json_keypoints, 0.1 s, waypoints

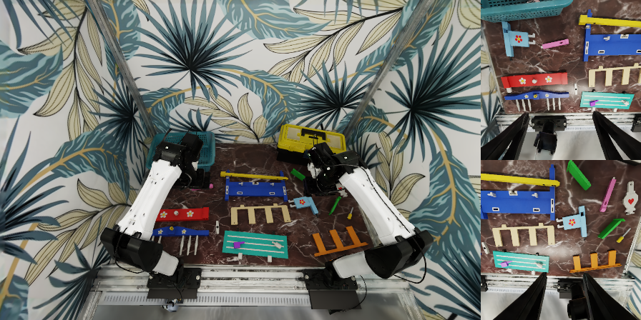R 257 -226 240, 16 -1 -99, 4 -100 2, 55. L 269 234 261, 19 0 -98, -1 -100 0, 93. Camera -114 68 893, 63 -1 -78, 0 -100 2
{"right": {"points": [237.8, -224.6, 358.5, 255.8, -188.8, 239.3, 258.6, -264.0, 240.9]}, "left": {"points": [246.2, 234.5, 378.9, 268.3, 177.8, 261.0, 269.1, 291.0, 261.1]}}

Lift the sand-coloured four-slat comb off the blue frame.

{"right": {"points": [218.8, -189.3, 309.6, 254.1, -159.2, 193.0, 255.9, -232.6, 197.8]}, "left": {"points": [244.9, 234.2, 378.8, 268.4, 177.9, 261.0, 268.6, 291.1, 261.3]}}
